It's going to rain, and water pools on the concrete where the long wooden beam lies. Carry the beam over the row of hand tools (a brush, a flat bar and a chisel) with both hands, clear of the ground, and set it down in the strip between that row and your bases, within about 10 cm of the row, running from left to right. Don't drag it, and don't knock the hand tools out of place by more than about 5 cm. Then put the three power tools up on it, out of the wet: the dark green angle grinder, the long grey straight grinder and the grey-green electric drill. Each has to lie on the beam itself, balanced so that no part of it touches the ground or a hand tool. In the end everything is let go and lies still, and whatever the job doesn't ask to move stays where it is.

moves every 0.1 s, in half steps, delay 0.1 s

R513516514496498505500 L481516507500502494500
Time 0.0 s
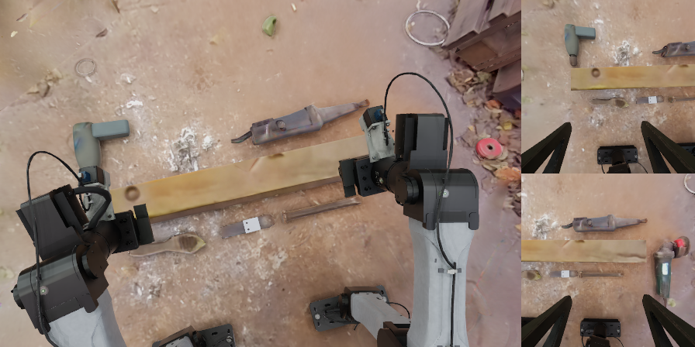C571 R552657308487587548598503522093 L438660278491588546598500519092

R525532528493494510500 L465532513499506487500
R536550541489490518500 L450550521498510479500
R534558549490482522500 L451556526499516475500
R531556550493478525500 L453556528501520473500
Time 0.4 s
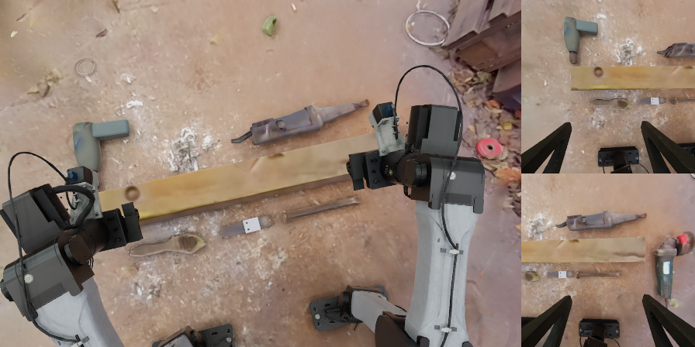C571 R558663313484589543598508520093 L430666280497590544598494521092

R513536535498480520500 L473534522505518481500
R512534537498480520500 L473532523507518481500
R520536541498480522500 L464534525508518479500
R533544553497482524500 L448546529507518475500
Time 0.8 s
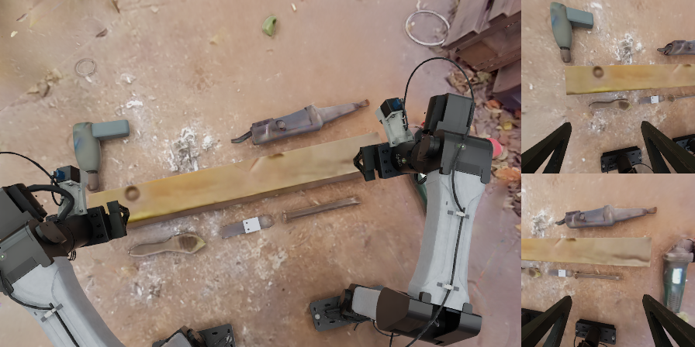C571 R564672319473589536595519524093 L423674282509590542597482516092

R521526543503484519500 L463528527509516484500
R519516543505484520500 L463518529513516485500
R524514548507484521500 L458512532515516485500
R536530556504484524500 L443528534514514479500
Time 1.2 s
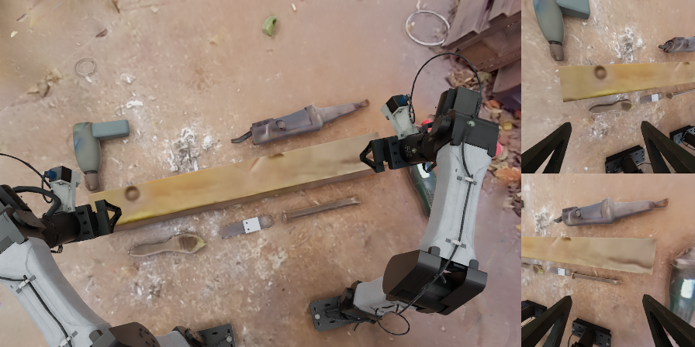C571 R569679324463588530592529527093 L417682284521589539595472512092

R524526540503488519500 L459522526511512484500
R522526539505488520500 L462524525513512485500
R525524544507486521500 L457522527515512485500
R533534551504488522500 L448532529515512483500
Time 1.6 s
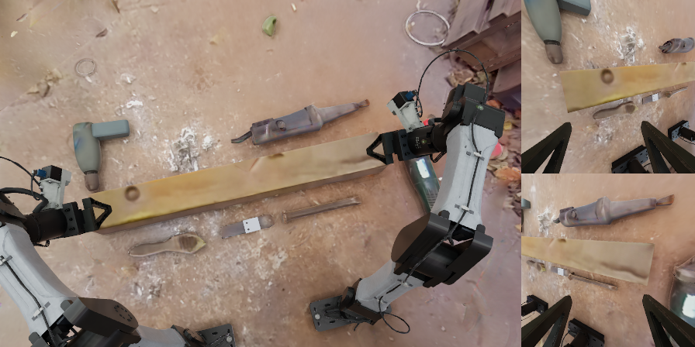C571 R575687331453585524587539530093 L407690288533586539592462507092

R526532541503490519500 L460528524513510485500
R516528532506492514500 L471524521513508491500
R509518526509492511500 L480516519514506496500
R508518523509494511500 L481516517514506496500
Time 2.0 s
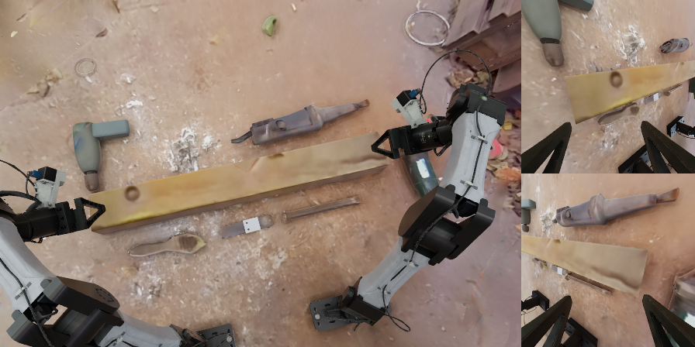C571 R580695336446582519582547532093 L402697290541583538589454504092

R509520521508496508500 L479518515512504495500
R507518519508498508500 L479516515511502497500
R507512519509498507500 L482508514511502499500
R506512516508498508500 L484504512511502499500
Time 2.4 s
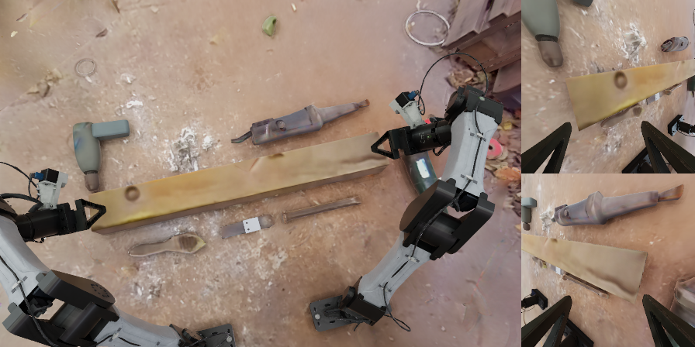C571 R581699337443580518580549534093 L401702291545581538587451502092

R508516517506498508500 L484506512509502498500
R508516517506498508500 L482508514509500498500
R507514519507500506500 L482508514511500499500
R507504519509500507500 L484502512511500499500
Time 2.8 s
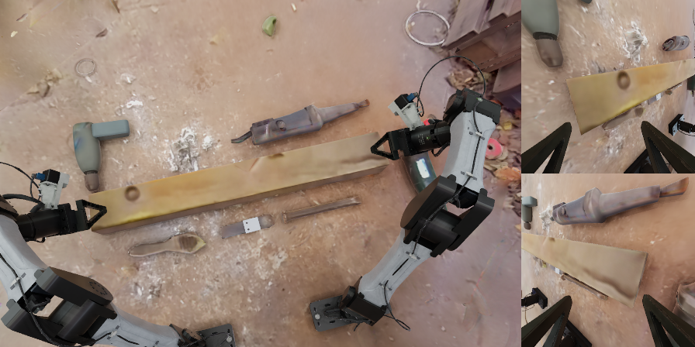C571 R581702338442579517579551534093 L400705291546580538587450501092

R506498516509500505500 L487496509511500499500
R504496514509500505500 L489494509508500500500
R504494514509500505500 L489494509508500500500
R504494514507500504500 L489494509508500500500
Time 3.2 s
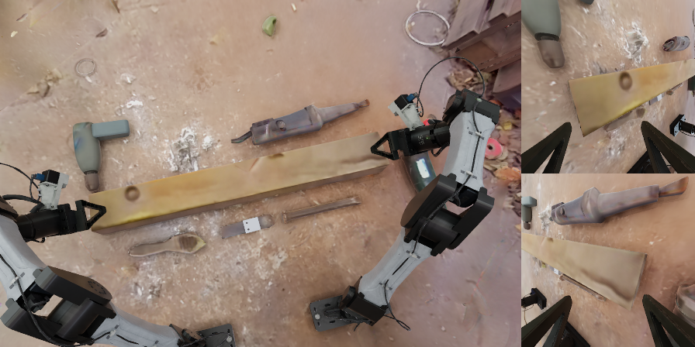C571 R582703338441579517579551534093 L399705291546580538587450501092

R504494514507500504500 L491494510508500500500
R503496511507500504500 L492494508506500500500
R500498506 L494494507
R501498504 L497496503
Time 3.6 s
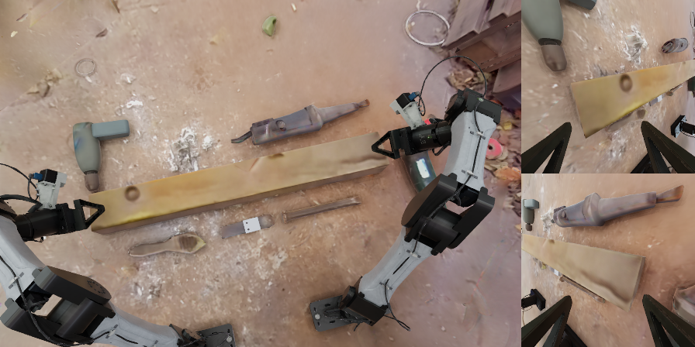C571 R582703340440578519578551536093 L398705292546579540587450500092

hold
hold
hold
hold
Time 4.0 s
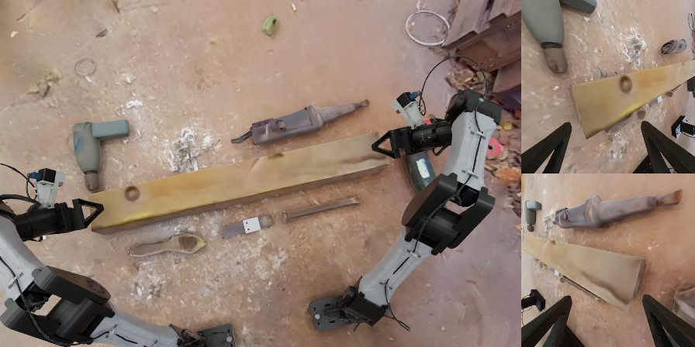C571 R582702340439577520578552536093 L398704293546579541587450499092

hold
R500512500 L500512500
R498524499 L502524501
R495540495 L507540498
R490552485493500502500 L517554492495500495500
R486556484491500504500 L521556491496500493500
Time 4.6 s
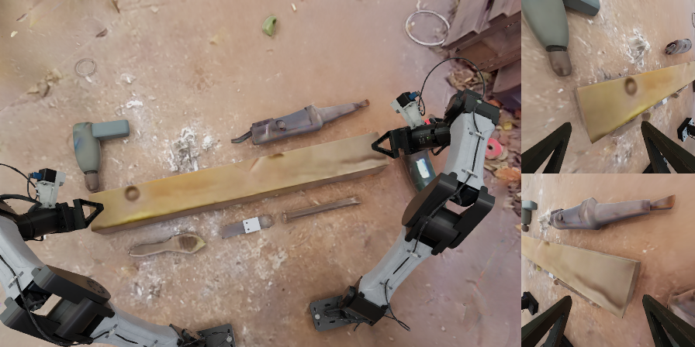C571 R583705342441577523579549538093 L396707294544579543588452498092

R484552483491500504500 L525554492496500493500
R485538485493500504500 L523538494496500493500
R478532483491500504500 L528528496495500495500
R471528484493500502500 L532524499495500495500
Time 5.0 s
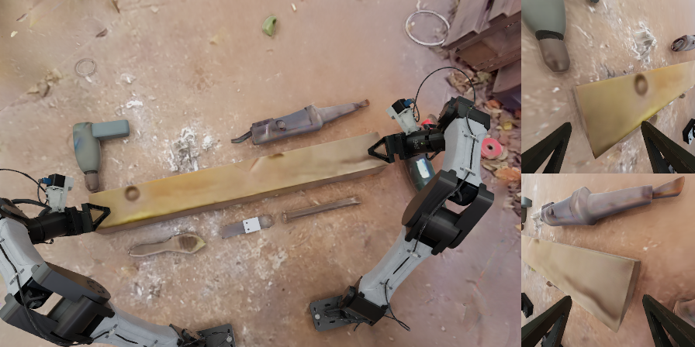C571 R583712341441577522578549538093 L397715293544579543588452498092

R474522482493502504500 L532518497495500495500
R469508483492500506500 L533504501496500493500
R468496489495500505500 L536496504498500493500
R463494490495498505500 L540494507498502491500
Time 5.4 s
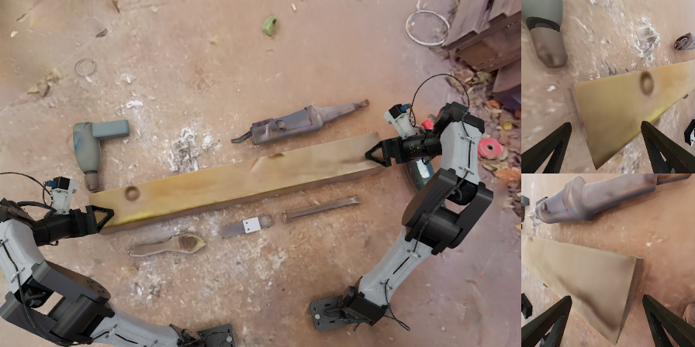C571 R582716340440577521578551536093 L398718292545579542587451499092

R465494490495498505500 L536494506498502493500
R463490490496498507500 L533490507500502494500
R464490488496498507500 L536490506498502491500
R462490487493498509500 L538490506498502491500
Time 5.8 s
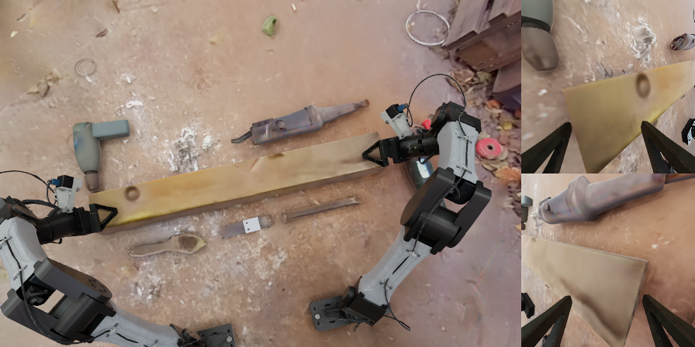C571 R580716340438576520577553537093 L401718294547577542586449497092

R466490488494498507500 L534492503498500493500
R472490490 L534492503498500493500
R476492489 L534492503498502493500
R474492489 L535492502498502493500
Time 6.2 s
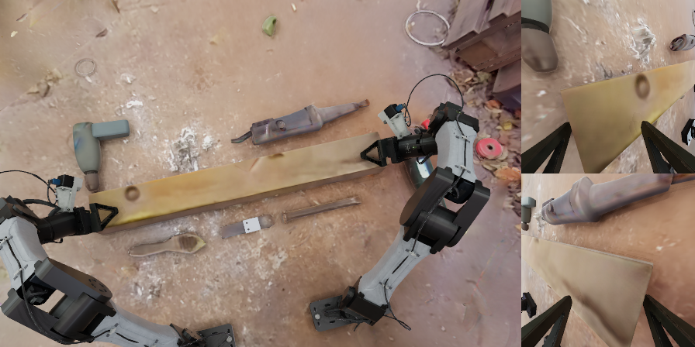C571 R579716340437575520576554537093 L401718294547577543586449497092

R474492489 L534490503498502493500
R474492489 L532492503498502493500
R476492489 L531492502498502491500
R476492489 L531490502498502491500
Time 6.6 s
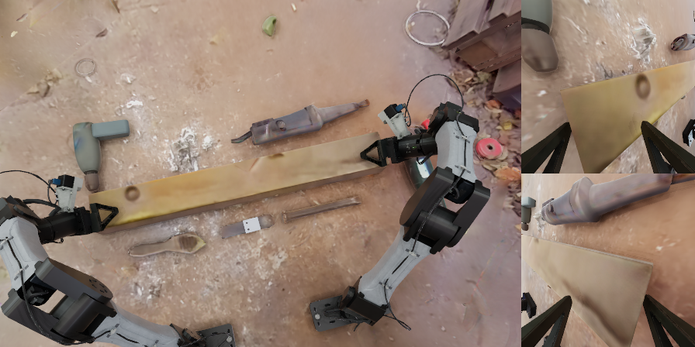C571 R579716340437575520576553537093 L401718294547577543586449498092

R478492490 L531490502498502491500
R478492490 L531492502498502491500
R478492490 L531492502498502491500
R478492490 L531490502498502491500
R478492490 L531492502498502491500
R478492490 L531492502498502491500
R478492490 L531490502498502491500
R478492490 L531490502498502491500
R494492492497500497500 L511492497497500497500
R510492494498502491500 L492492492497498503500
R510492494498502491500 L494490492
R508492494498502493500 L496490493
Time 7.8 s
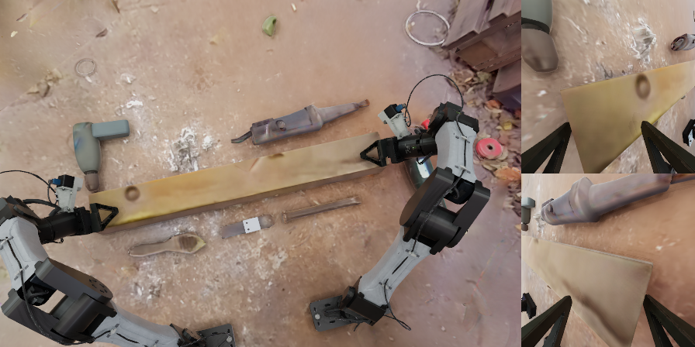C571 R579716340437575521576553536093 L401718294547577543586449498092

R508492494500502492500 L496490493
R508492494500500492500 L496490493
R508492494500500494500 L496490493
R507492496500500494500 L495492495
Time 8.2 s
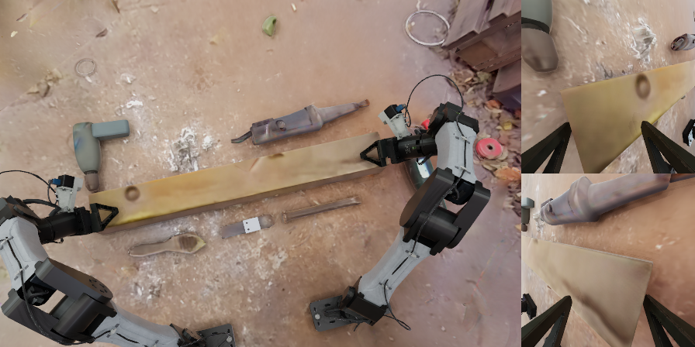C571 R579716340438576521577553536093 L401718294547578542586449498092

R507492498500500494500 L495492496
R507494498 L494492498
R490496497500498500500 L509492505501500498500
R474498497499498504500 L526492511504502495500
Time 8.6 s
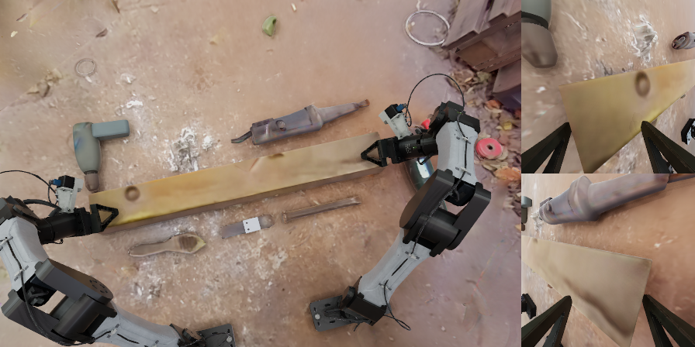C571 R579715339439577520578552535093 L401718293546579541586449499092

R462498495497496510500 L535492516505504491500
R454496495498496514500 L545492519506504487500
R451496497497496518500 L546494521506506485500
R445496495496494520500 L554492523507506483500
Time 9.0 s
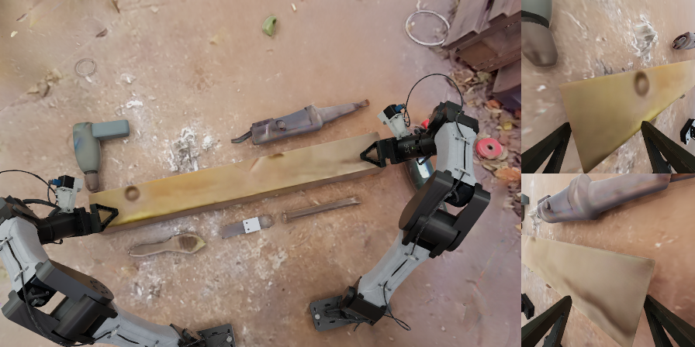C571 R578715339441578520579550536093 L401717293546579540586450500092

R439494495496494522500 L559492525507506481500
R433494494495494524500 L565490527508508479500
R427492492494492527500 L569490528509508476500
R427492492494492527500 L569490528509508476500
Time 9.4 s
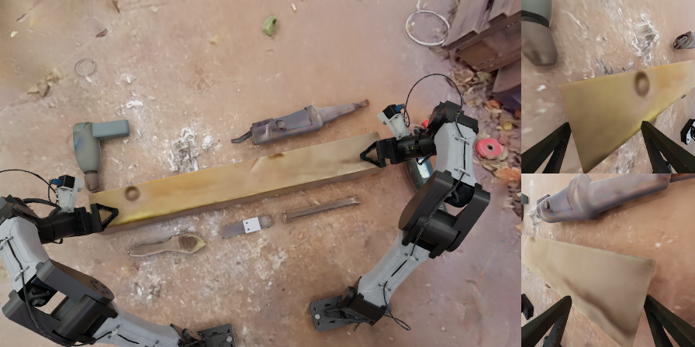C571 R578715339441578521579550536093 L401717293546580540587450500092

R423492493494492529500 L574488531510508474500
R417490491493492531500 L580488533510510472500
R415490491493492531500 L580488533510510472500
R417490491493492531500 L580488533510508472500
R417490491493492531500 L580488533510508472500
R417490491493492531500 L581488531510508472500
R417490491493492531500 L581488531512510472500
R417490491493492531500 L581488531512510472500
R417490491493492531500 L581488531513510470500
R417490491493492531500 L581488531511508470500
R417490491493492531500 L580488533511508470500
R417490491493492531500 L580488533511508470500
R417490491493492531500 L580488533512510472500
R417490491493492531500 L580488533512510472500
R417490491493492531500 L581488531513508470500
R417490491493492531500 L581488531513508470500
R417490491493492531500 L581488531513510470500
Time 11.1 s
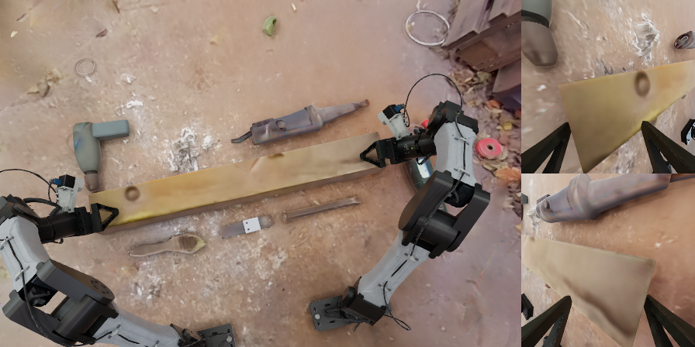C571 R578715339441578520579550536093 L401718293545580540587451500093

R417490491493492531500 L581488531511510470500
R417490491493492531500 L580488533511508470500
R399476498499492541500 L593472545520510464500
R381460504503492549500 L606456559528510458500
R367448506505490555500 L618444567533510455500
R368448504505490555500 L617446564533510455500
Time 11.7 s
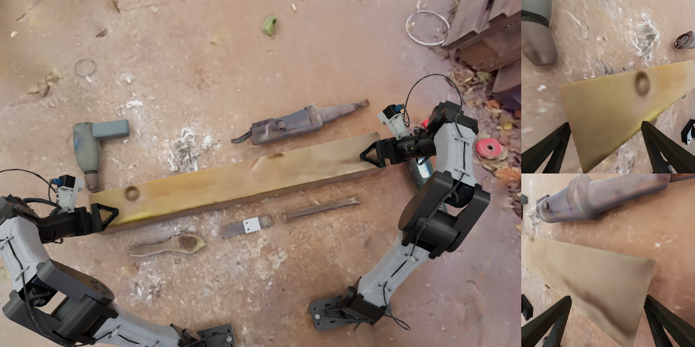C571 R578715339442578521579550536093 L401718293545580540587451500093

R355436507508488560500 L629434572537512450500
R355436507507488562500 L629434572537514450500
R357436505508488560500 L627434571537512450500
R357436507508488560500 L627434571537512450500
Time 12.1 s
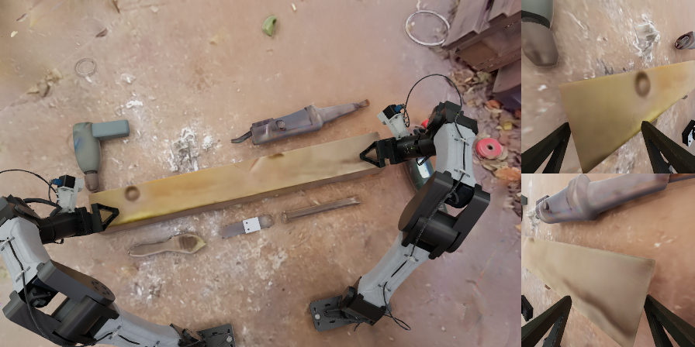C571 R578715339442578521579549535093 L401718293544580540587451501093

R357436505508488560500 L627434571537514450500
R357436505507486562500 L627434571537514450500
R357436505507486562500 L627434571537514450500
R357436507508486560500 L627434571537512450500
R357436507508486560500 L627434571537512450500
R357436507508486560500 L627434571537514450500
R357436507508486560500 L627434571537514450500
R357436505507486562500 L627434571537514450500
R357436505507486562500 L627434571537514450500
R357436507508486560500 L627434571537514450500
R500500500500500500500 L500500500500500500500
hold
R492498500 L509498505
R489498501 L509498505
R496472501 L503472503
R504446501 L496446501
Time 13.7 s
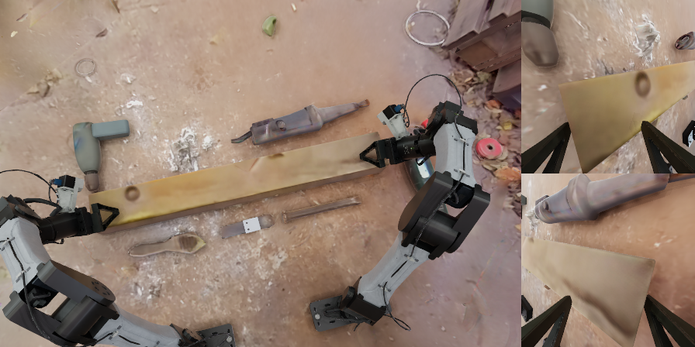C571 R578715339442579521580549535093 L402717293544580540587451501093

R500422500499510502500 L499426502502492499500
R495412505504520501500 L504420507503480503500
R491426504504536499500 L510436507500466506500
R485444502501546498500 L515454506498456506500
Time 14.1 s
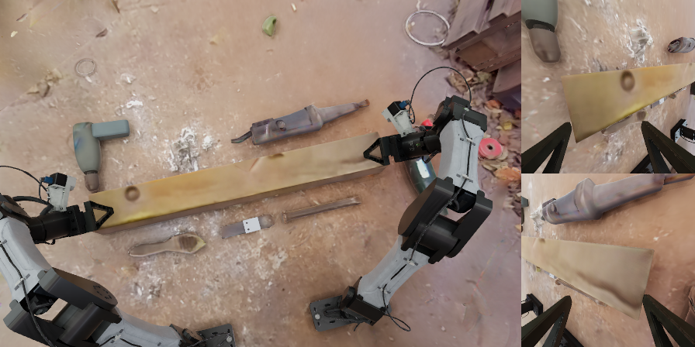C571 R579706336445581521583548529093 L402706291542581540587451507093

R482474497496554501500 L522486502492450500500
R483496493489556503500 L524510496487444494500
R489504488486560504500 L519520493486442492500
R493504490487560503500 L517516490486440492500
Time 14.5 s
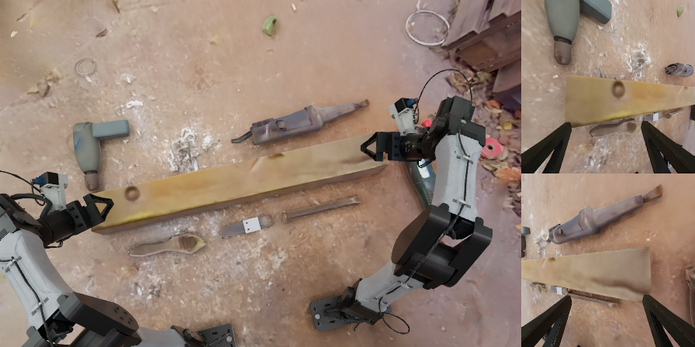C571 R576699336453581534588546513093 L405700292529582549586455524093

R494502490491562504500 L515514492490440493500
R494504492493562504500 L514516494491440493500
R494506490494562507500 L515518492494440492500
R496508491494562507500 L513522491496438493500
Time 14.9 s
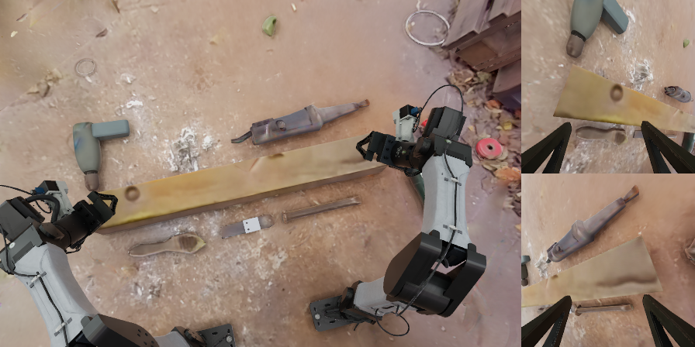C571 R574698333466582547587546484093 L410699292513582555573454550093

R498508491497562510500 L511522491498438491500
R500508494499562510500 L509522490500438492500
R500510492501562513500 L507522490503438490500
R500510492503562513500 L507522490503438490500
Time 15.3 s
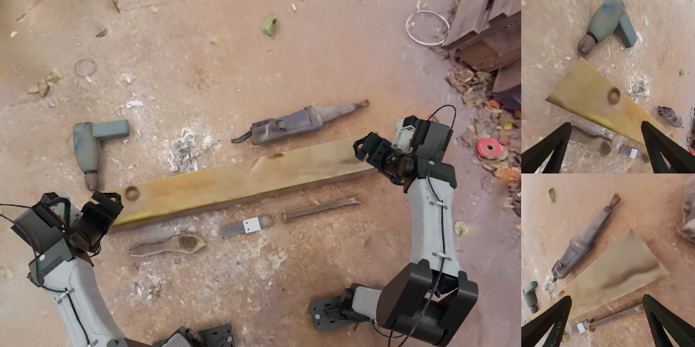C571 R572698331478579557578550462093 L413698292499580560556450567093

R500510492504562514500 L507524490505440491500
R502510494506562516500 L505524489509440490500
R504514495508562517500 L503528488511440491500
R505516495507560519500 L501528490513440489500
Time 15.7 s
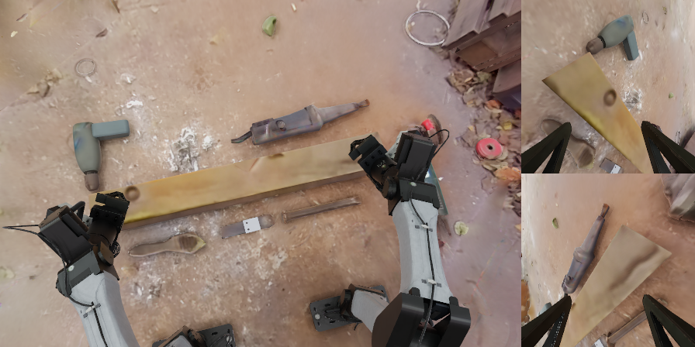C571 R569698328489574566562557446093 L417698293486575565535443574093

R505520495509560519500 L501532490514440487500
R507520498513558520500 L499534489516440488500
R507530498512558524500 L496544491518442486500
R508540500511556526500 L494552492519442485500
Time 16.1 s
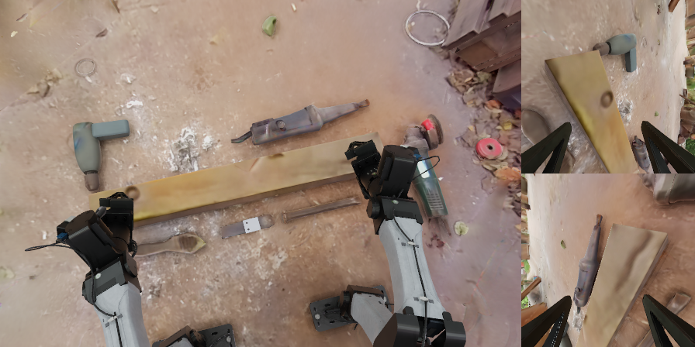C571 R567700326499568574540568438093 L420700293473568568512432573093

R512534501505544518500 L493548490510456486500
R516532502501532513500 L488546490503468488500
R516526509502522509500 L485540496502476494500
R512532510500516506500 L488544499499482496500
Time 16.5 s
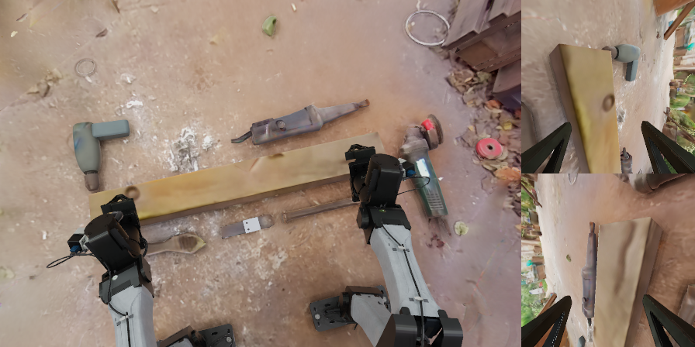C571 R567704325506564576521574436093 L420703294465564568494426567093

R509538507496514505500 L493552496495486495500
R509540507495512505500 L493552496493488496500
R509538507495510503500 L493548496495490496500
R509538507495510503500 L493548496494490498500
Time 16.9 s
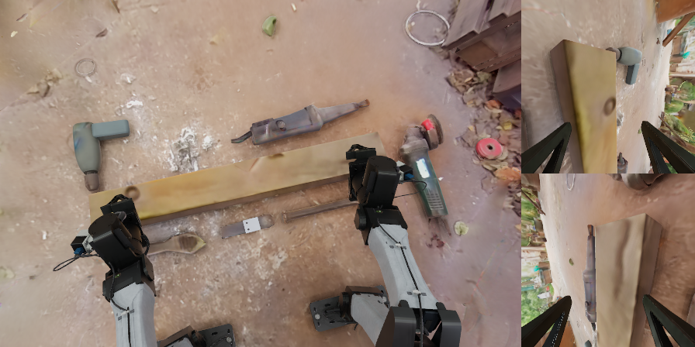C571 R567707326507563577515576437093 L419706295463564568488424564093

R509536507493508502500 L495546495494492498500
R507530504494506500500 L495540495492494500500
R509522505496506499500 L496534493492494500500
R509518505497504497500 L493530494491496502500
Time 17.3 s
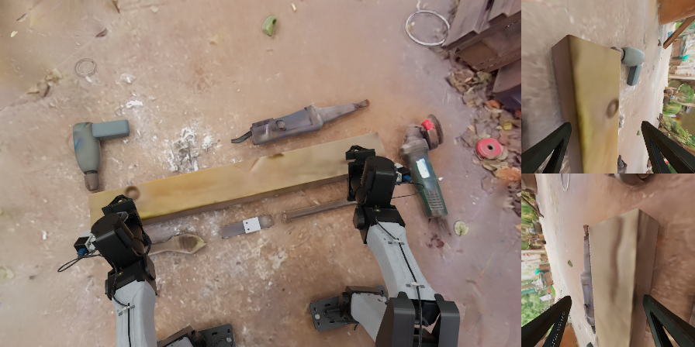C571 R567710326507564576512576435093 L419709295463564568486424563093

R509518505495504496500 L493528494493496502500
R507518504495504496500 L493528494493496502500
R507514504 L494528492491496502500
R505504504 L496526493491496502500
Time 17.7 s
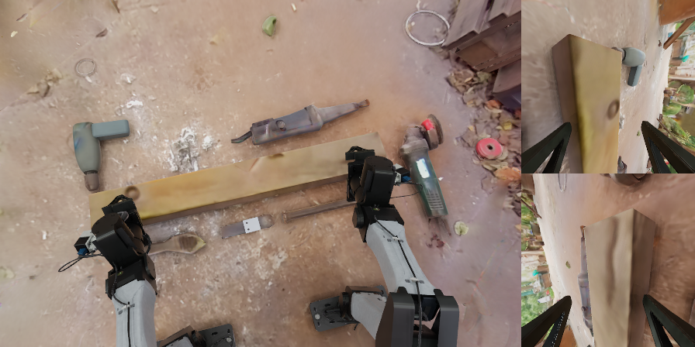C571 R568712326509565575511574434093 L419710295463564567485424564093

R503500503 L497514495
L499506498
hold
hold
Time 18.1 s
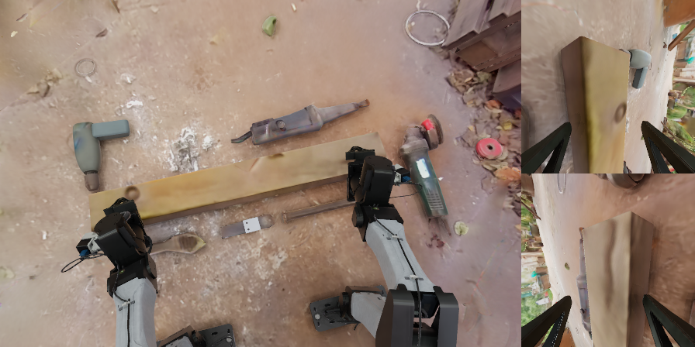C571 R568712327510566575511574434093 L418712294462566565484426566093

hold
hold
hold
hold
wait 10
